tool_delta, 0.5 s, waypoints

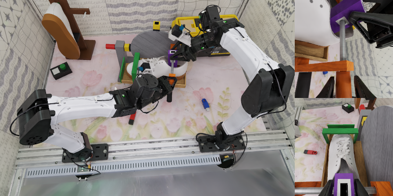R 97 576 523, -80 60 9, 11 -1 99, 36. L 85 605 401, 69 33 64, 48 -88 -6, 33. Camera 833, -2 88 48, 100 2 0

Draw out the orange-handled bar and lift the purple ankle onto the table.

R500500500500500500464 L481498481500500500467
